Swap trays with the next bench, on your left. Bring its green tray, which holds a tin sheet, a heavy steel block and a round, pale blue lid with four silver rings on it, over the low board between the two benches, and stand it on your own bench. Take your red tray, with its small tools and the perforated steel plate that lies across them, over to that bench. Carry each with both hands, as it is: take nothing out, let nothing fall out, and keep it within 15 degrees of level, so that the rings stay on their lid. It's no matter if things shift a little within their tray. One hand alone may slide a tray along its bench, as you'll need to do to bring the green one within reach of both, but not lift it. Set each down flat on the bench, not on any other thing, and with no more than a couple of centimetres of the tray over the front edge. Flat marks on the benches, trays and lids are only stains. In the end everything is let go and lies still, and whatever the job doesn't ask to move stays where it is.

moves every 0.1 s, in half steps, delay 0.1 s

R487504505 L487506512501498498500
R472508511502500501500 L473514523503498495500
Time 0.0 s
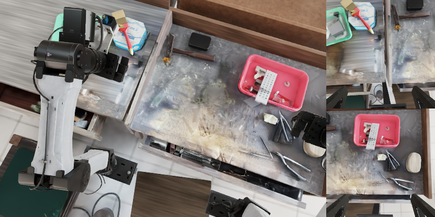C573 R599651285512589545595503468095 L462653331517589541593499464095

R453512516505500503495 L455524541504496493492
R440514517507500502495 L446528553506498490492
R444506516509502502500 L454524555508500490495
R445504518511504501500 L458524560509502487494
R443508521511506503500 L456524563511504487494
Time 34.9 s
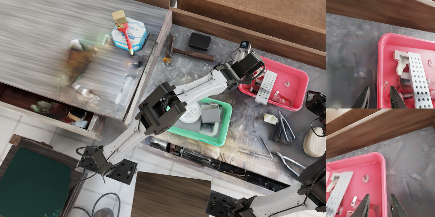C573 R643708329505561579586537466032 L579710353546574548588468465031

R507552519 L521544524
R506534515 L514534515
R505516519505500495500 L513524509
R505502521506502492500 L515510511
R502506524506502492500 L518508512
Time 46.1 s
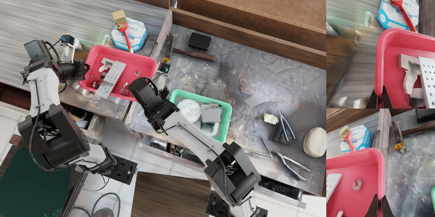C573 R487697337489562578590540481007 L428698350535578552594470482007

R434504507504512491495 L435490521512508484494
R452504504502512491495 L456488520513510486494
R455510501502512491495 L459492517513510486494
R453510504502512491495 L453494518512508484494
R438514508504512491495 L438496522515508486494
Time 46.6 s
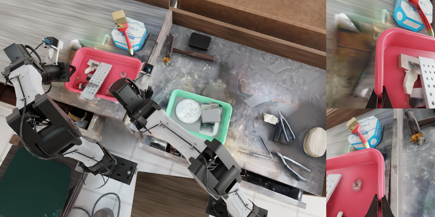C573 R472698337489562578590539481006 L413699349535578552594469483007

R454514506504510491495 L458496521515508486494
R459524500502510491495 L461506518515508486494
R461530502503512489495 L459514519514508484494
R448536507504512491495 L446520524515508486494
R464532503504512491495 L467512523515510486494
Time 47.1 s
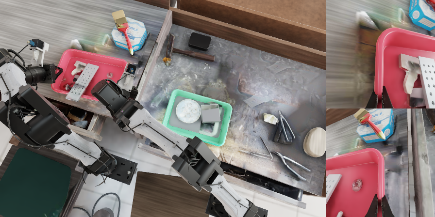C573 R458703338488562578590540483006 L398704349534578552594470484007

R477546500504512491495 L480528520515510486494
R488558501503512489495 L485538520517508485494
R493556506504512491495 L492536527517508485494
R501556506504512491495 L501542527517508485494
R512550505504512493495 L509538529519508487494
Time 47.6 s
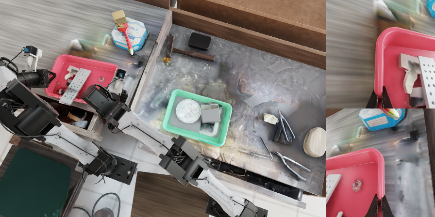C573 R450713337488563577591539483006 L391714348534579550594469485007

R517538508506512492495 L516530529521506486494
R517536508506512492495 L518530528521506486494
R517532508506512492495 L516528529521506486494
R515532509505512495495 L516528529520506489494
R514530507505512497495 L515524527518506489494
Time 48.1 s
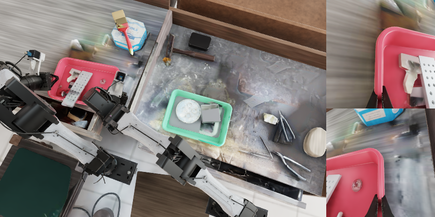C573 R451716337490562578591537483006 L391718348536578551593467485006

R512530505503510497495 L512520524516506490494
R513528503502510500495 L512516524514506490494
R513528503500510498495 L512516522514506490494
R513524503500510498514 L512512522514506490514
R515520500500510498513 L511508520512506491512
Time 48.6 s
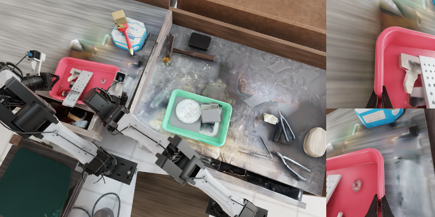C573 R451716338491560579592537483008 L391719349536577553593468482008

R516510500498510499519 L509496520512504489518
R521508495493508498509 L514478521512496481509
R526494489491508496510 L512454524512492474510
R528474489491508496506 L514434523511490472506
R528474489491508496500 L517436525513490470500
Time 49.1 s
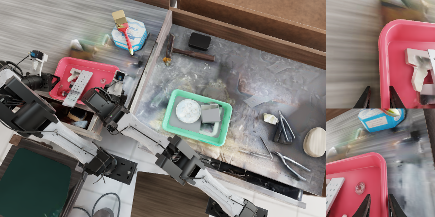C573 R450714339491558581591538484032 L388720349532581550595477477031

R528476489491508498500 L524446523512490468500
R525484492491508498500 L528456520514490467500
R525496492491508496500 L528458522514490467500
R526504489489508497500 L529458524514490467500
R526504489489508497500 L529458524515490469500
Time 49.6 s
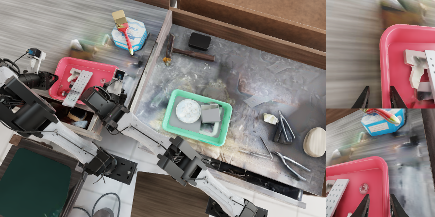C573 R451711339491557582591538484032 L388718349532581549594477476031

R523502492491508498500 L527460524517490469500
R519500493493506498500 L527464524517490471500
R513502495493504498500 L524466523516494475500
R509504496 L520470522515496480500
R505504497 L515474519515498486500
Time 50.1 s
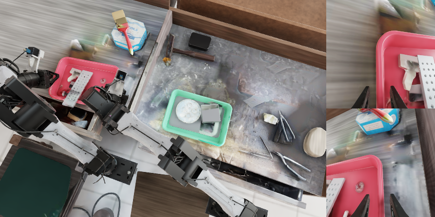C573 R453711337493560580591537480032 L390716350536578551593470480031

R501506498 L512482515512500489500
R500504500 L509486510511502493500
L506490507507502496500
L503496503
hold
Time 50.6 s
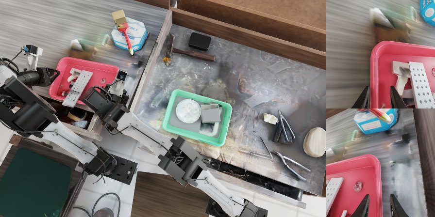C573 R453711337494561579591536479032 L392713352541573555591465479031

hold
hold
hold
R497480497 L497480495
R496460491 L495460489
R494446483 L493446481
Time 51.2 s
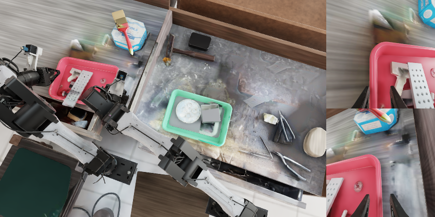C573 R453710337494561579591536479032 L392712352541572556591465479031

R494442475 L491444471
R495452472 L492460469
R494464469 L498476469
R495482472 L503490479
R499494482 L505496486
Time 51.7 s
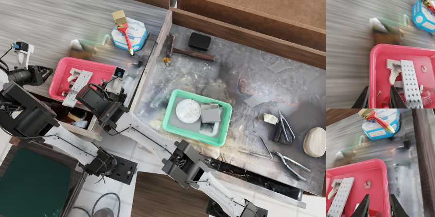C573 R452701335493561579591537480032 L390703349539572557592467479031

R501498489 L502498491
R502498493 L499498494
R500498494 L499498494
R500496494 L497498495
R499496494 L497498497
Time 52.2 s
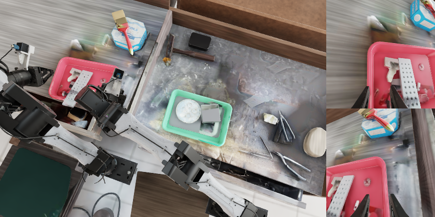C573 R453701334494562579591536479032 L391703348541573556591465478031

R499496494
R499496496
hold
hold
hold
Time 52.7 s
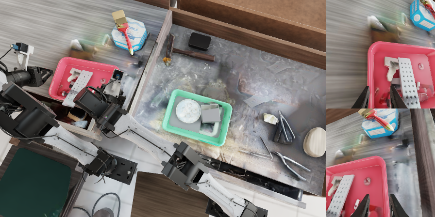C573 R452701333494561579591535479032 L390702347541573556591466478031

hold
hold
hold
R500504500
R500506500
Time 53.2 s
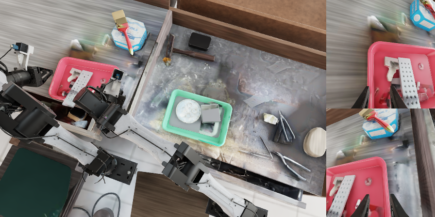C573 R452700333494561579591536479032 L390702347541573556591465478031

R500506500
R500506500
R500506502
R500506500
R500506500
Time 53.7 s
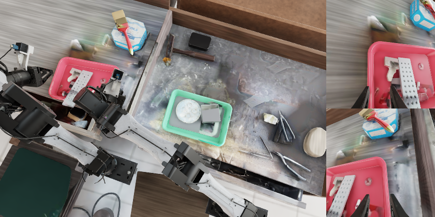C573 R452700333494561579591536479032 L390702347541573556591465478031

done
